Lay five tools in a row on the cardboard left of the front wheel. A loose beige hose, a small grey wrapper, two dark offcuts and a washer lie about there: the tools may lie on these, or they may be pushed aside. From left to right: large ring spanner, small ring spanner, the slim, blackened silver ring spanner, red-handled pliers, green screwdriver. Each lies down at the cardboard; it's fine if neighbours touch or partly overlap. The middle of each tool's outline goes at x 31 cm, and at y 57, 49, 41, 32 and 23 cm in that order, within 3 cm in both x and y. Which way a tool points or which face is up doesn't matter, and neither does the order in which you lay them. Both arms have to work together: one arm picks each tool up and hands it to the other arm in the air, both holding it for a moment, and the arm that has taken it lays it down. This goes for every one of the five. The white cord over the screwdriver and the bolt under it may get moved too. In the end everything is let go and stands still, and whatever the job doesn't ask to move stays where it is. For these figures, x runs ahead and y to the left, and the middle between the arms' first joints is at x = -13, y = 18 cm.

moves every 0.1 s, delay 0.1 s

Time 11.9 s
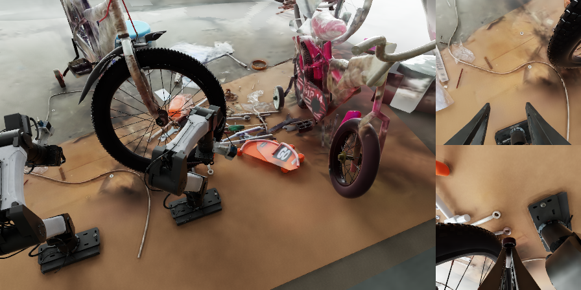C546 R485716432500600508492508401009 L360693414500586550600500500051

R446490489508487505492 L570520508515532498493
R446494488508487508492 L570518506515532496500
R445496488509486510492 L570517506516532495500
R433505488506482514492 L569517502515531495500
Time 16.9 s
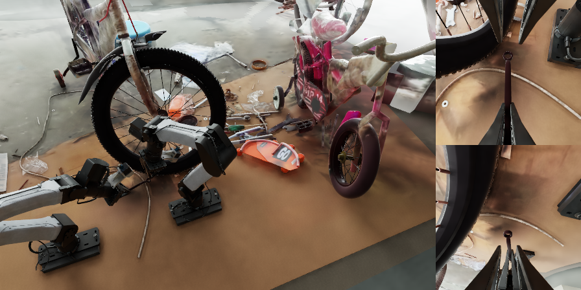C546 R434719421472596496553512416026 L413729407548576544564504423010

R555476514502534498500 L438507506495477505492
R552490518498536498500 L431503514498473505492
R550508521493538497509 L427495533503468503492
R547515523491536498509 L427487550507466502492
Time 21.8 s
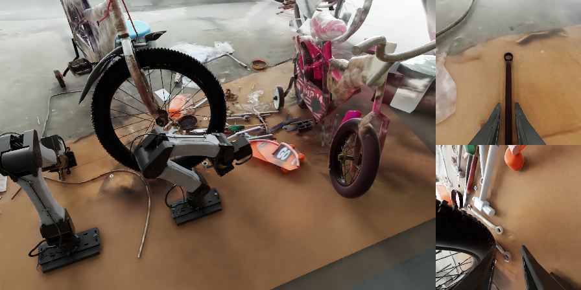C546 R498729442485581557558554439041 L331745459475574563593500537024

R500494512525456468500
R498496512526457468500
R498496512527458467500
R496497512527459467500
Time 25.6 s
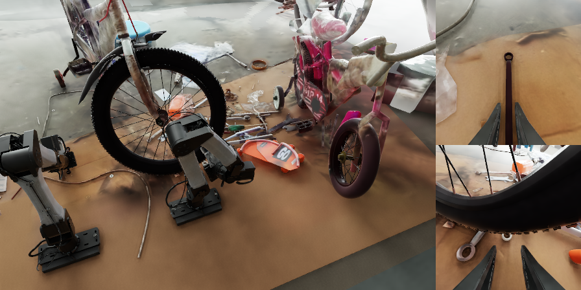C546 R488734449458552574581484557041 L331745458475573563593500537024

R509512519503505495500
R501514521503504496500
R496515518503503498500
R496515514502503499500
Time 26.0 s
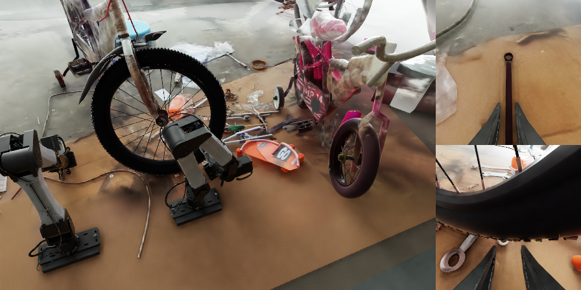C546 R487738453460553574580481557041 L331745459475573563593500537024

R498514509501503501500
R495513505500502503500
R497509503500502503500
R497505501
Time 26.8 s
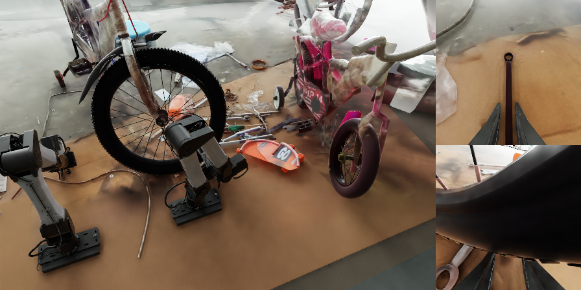C546 R485742455459553574581483557038 L331745459475573563593500537024

R499502500500500500465
R499502500500500500474
R500502500500501500478
R500502500500501500478
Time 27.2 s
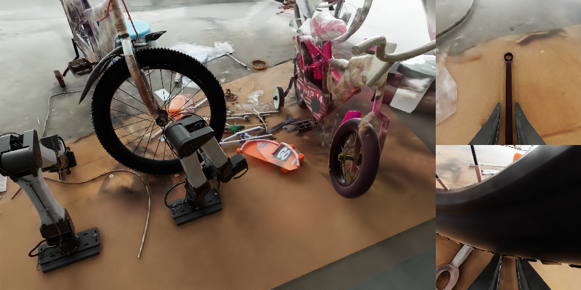C546 R484742455459553574581484557023 L331745459475573563593500537024

R500502500500500500478
hold
hold
hold
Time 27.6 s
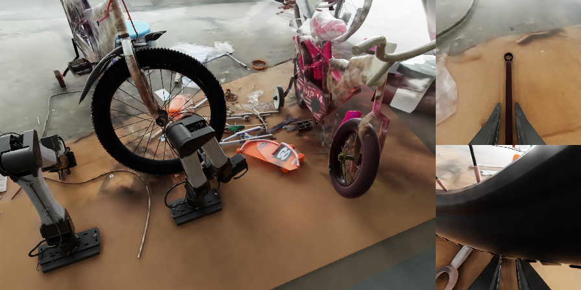C546 R484742455459552575581484556023 L331745459475573563593500537024

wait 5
R499499498503496497490
R497496497506491495490
R500490496510491493490
R502486494513493493490
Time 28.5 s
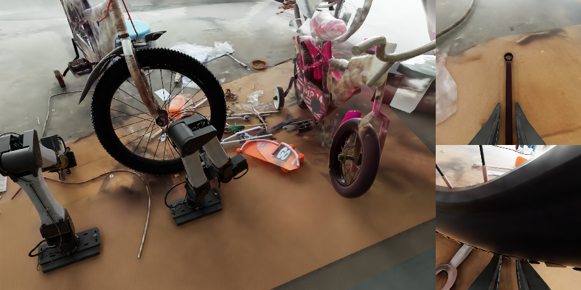C546 R484742455457551574577479560023 L331745459475573563593500537024

R513479496512498492490
R522473501511501492490
R532469505507502490490
R537468505503503488490
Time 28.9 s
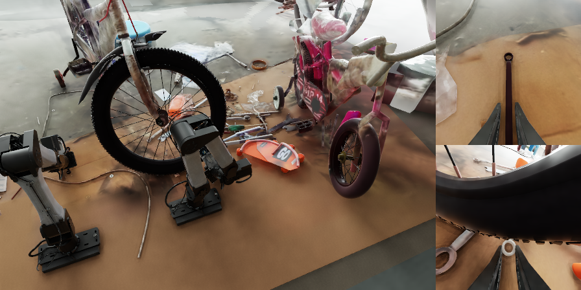C546 R489739453461551577574468559023 L331745459475573563593500537024

R542468499492504485490
R547469491483506482490
R543461482476505477490
R537455474471505473490
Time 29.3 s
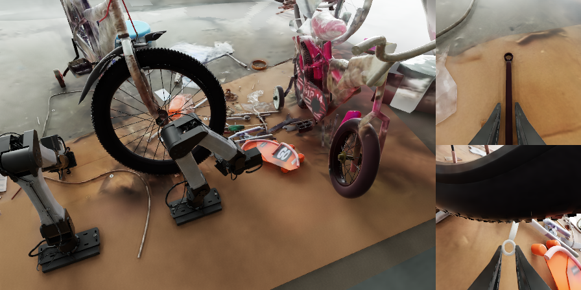C546 R504730454476563574567456560023 L331745459475573563593500537024

R524451468468503472490
R514450464467502471490
R504456459467500474490 L503499497499502499500
R499461455466500475490 L506499494498504499500
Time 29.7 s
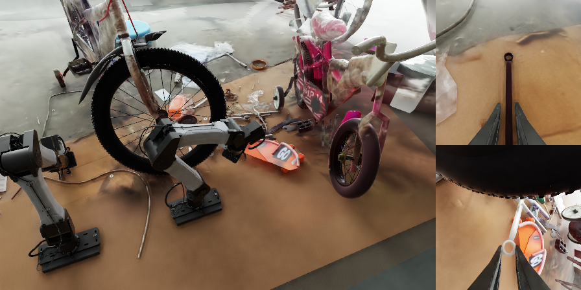C546 R514714448502584554551453572023 L331745459475573563593501537024

R490464449465496475490 L513487486496510500500
R484464445463492474490 L519476477496516500500
R474466445466485477490 L530459471497524504500
R467469447468479480490 L539453467498530507500
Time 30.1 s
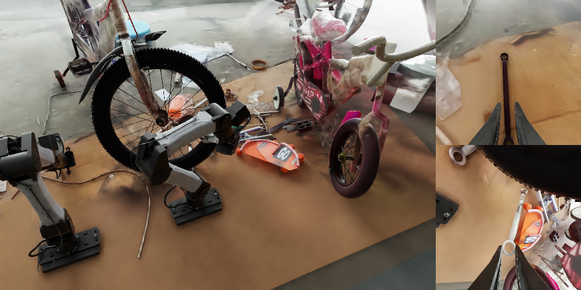C546 R510704437522594526532468589023 L333739456479573565596502529024

R460479459477472488490 L551458467497535509500
R455486470484467495490 L559465467496538510500
R456494482492469503490 L564473467495539511510
R457498493497471507490 L568477467495540511510
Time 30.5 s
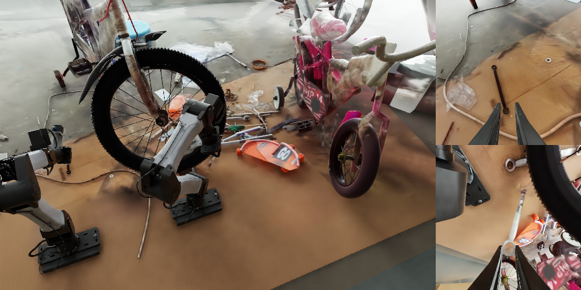C546 R495699428526595515494486599022 L344719449490567573599515501026

R458502498500476512490 L566479466495540512510
R455505500502478516490 L564480467496539512505
R450508498502481522490 L562477469498539513500
R445511496501481526490 L561473472500539513500
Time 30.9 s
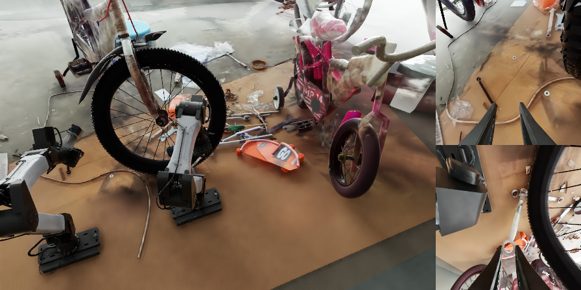C546 R483700428512598518465487593022 L363710441508567573589528464037

R436508498502481532490 L560474473501539513500
R428504500504481538490 L559478472502538514500
R422500508508482544490 L557487471501538514500
R417497514510483548490 L555492471502538514500
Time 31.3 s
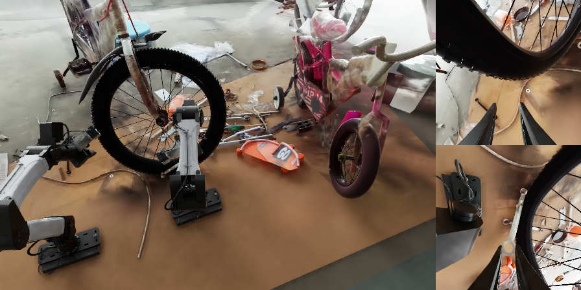C546 R466705427481597515450477583022 L381701435526567570564542436037

R418496518512485551490 L551500474502536514500
R420493520512486552490 L549505477502535513500
R432492518511489549490 L542511481502531511500
R441490516509489546490 L535515485501526510500
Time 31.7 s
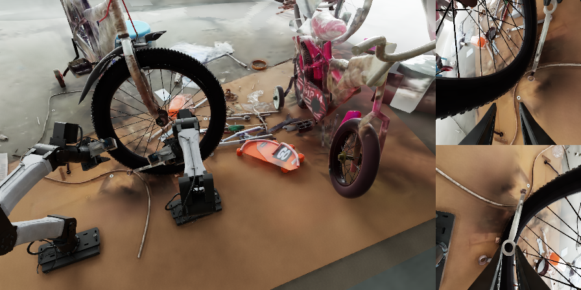C546 R445711429442580512452454574022 L397701428541570559530551419037

R454488512508492539490 L526515488499520508500
R463488508506493534490 L521514490498515506500
R474488503503495526490 L512510493498509503500
R482490500501496519490 L507506494499505501500
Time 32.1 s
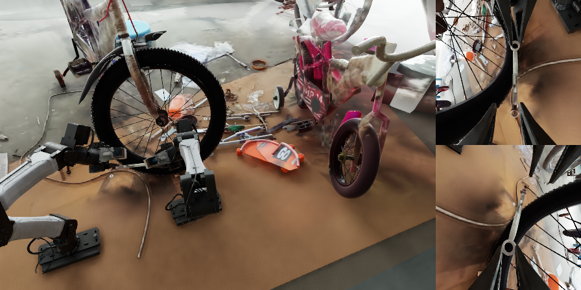C546 R434716431420559509463440571022 L405705425546573550509552415037

R488487500501497514490 L504503495499503500500
R491485500501497511490 L503503495
R492485500501498509490 L503504495
R493486500501498508490 L503503495
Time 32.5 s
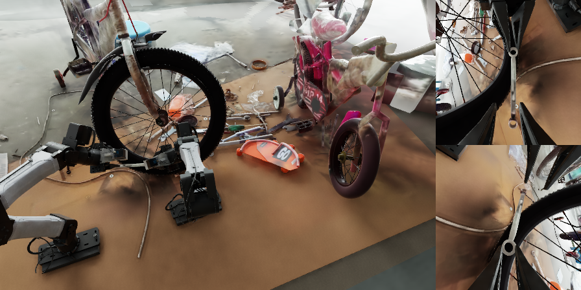C546 R432716431416553508467437571022 L406705425546573550507553415037

R494486500501499508490 L503503495
R494487499501498507490 L503503495
R495489499501498506490 L502503496
R497491499501499505490 L501503497
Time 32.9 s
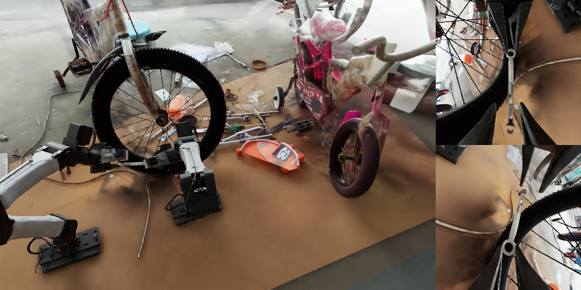C546 R431715431414550507469436570022 L406705425547574549507552415037

R498494500501499503490 L500502498
R499496500 L500502498
hold
hold
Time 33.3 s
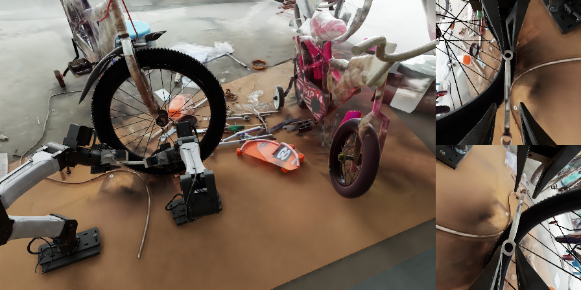C546 R430713430412547506470434569022 L406706424548574548506552415037

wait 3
L502501509503499500500
L505503517505499499500
L506511521504499500500
L507518522503499500500
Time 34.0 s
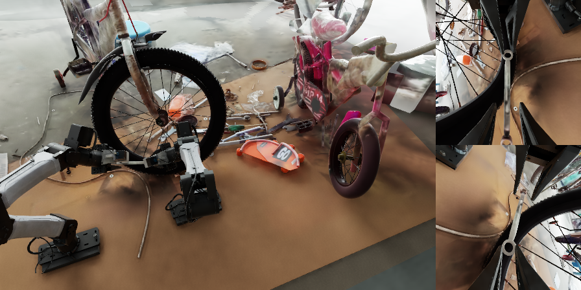C546 R430713430412547506470434569022 L407707426548574548506552415037

L505518517502499501500
L504515512501499501500
L503506509502499501488
L501502507502498501488
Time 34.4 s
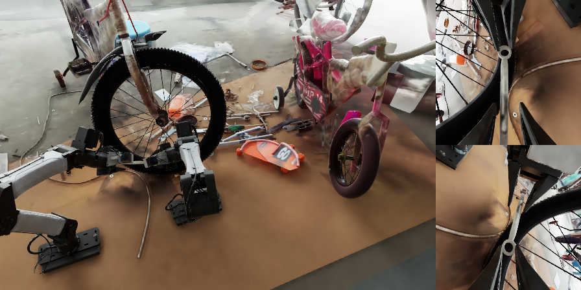C546 R430713430412547506470434569022 L409714428547575546505550414035

L500500506502498500477
L498501506501498501484
L498501505501498501487
L498503502499498501494
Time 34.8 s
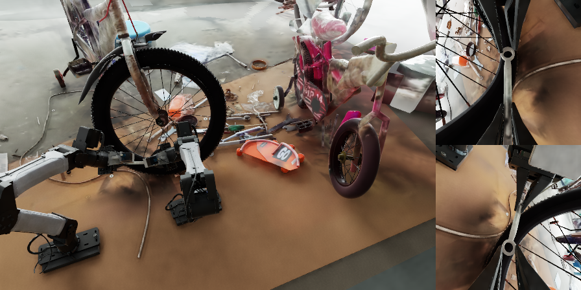C546 R430713430412547506470435570022 L409713429548574548505552415012

L498503502499498501489
L498503502499498501489
L498502502500498501489
L498502502
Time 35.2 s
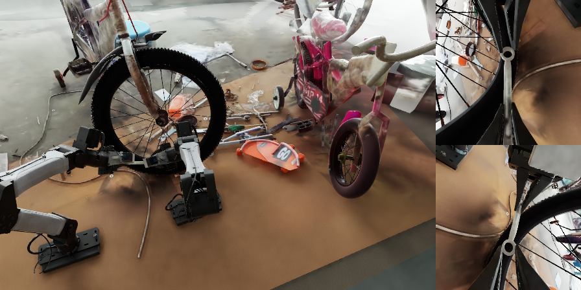C546 R430713430412547506470435570022 L409714430548574547505552415012

R500500500500500500517 L498501501
R500501499500500500517 L498501501
R508504498498502497519
R516509495494505494505 L501498500
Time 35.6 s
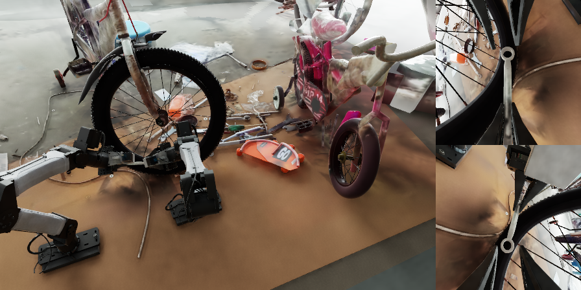C546 R430713431412547507470434569038 L408715430545575548506551414012

R526509498488512491500 L495499494498499499490
R533511498482518489500 L487503488495497499490
R539510500475523489500 L471510479492492499490
R542510499470526490500 L457513472490487498490
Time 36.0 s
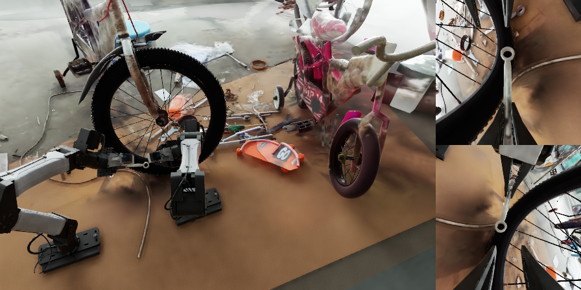C546 R438712435417552519479440577041 L406717428543577546508548413012

R544510497467528492500 L443515470489480497490
R543509495466528494500 L436516471489475496490
R545510494466528496500 L431513487492468494490
R546510494466528498500 L430510502496464493490
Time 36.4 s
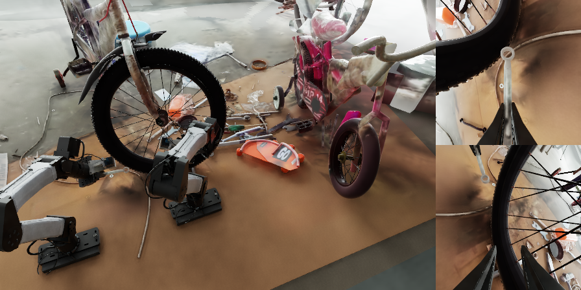C546 R454712442430564532507462592041 L385722421530582549533539414012

R548515492466529501505 L431504520500462491490
R548518489467530503505 L432499533502461489490
R544527484469531505500 L431495544505460488490
R540534482472532506500 L428489553508459488490
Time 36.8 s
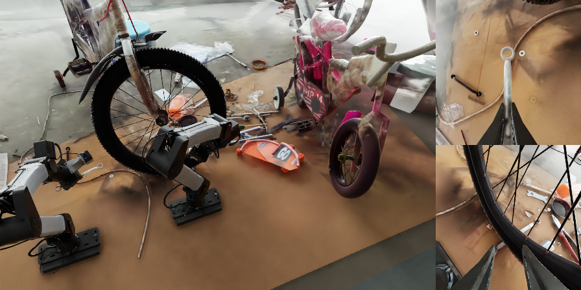C546 R472716446441572536540487591045 L361728424512585552571530436012

R526539480476529508500 L423484558511458489490
R514545480479526511500 L418483560513457490490
R498542479482520513500 L416490556512457490490
R490536481485517513500 L416496553511456490490
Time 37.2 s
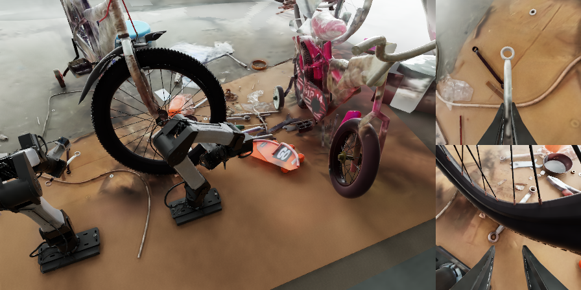C546 R484726443448576540567507574045 L338730438498583555594519473012

R486524483488511511500 L424504546510459491490
R483516484490506510500 L432510540509462491490
R484509486492503508500 L449516529507469492490
R485506487493501507500 L461520522505474493490
